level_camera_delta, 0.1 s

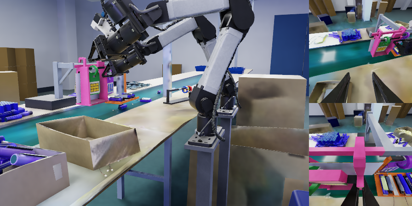R -212 81 1132, -81 45 37, 42 0 91, 8. L -182 10 853, -72 47 51, 58 0 82, 51. Camera 258, 0 18 98, 100 0 0

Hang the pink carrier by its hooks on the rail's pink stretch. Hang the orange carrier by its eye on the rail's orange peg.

R492501504499499499492 L500500500500500500501
